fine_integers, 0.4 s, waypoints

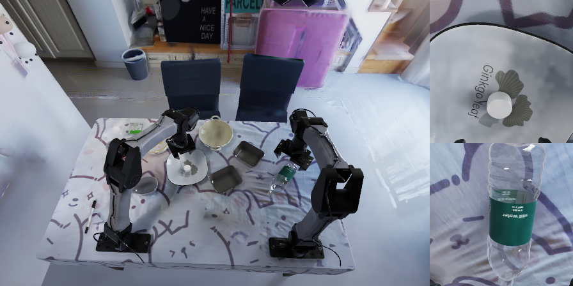R 308 -321 147, 3 -1 -100, -59 -81 -1, 92. L 356 127 107, 3 1 -100, 48 -88 1, 52. Camera -174 -30 963, 57 2 -82, 3 -100 0
30796,-32122,14703,29846,-9705,590,9200,35579,12743,10672,30399,7832,450,5232

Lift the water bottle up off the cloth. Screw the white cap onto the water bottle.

30067,-31754,14098,29795,-9852,-88,9200,34914,12406,10510,30513,7906,-123,5206
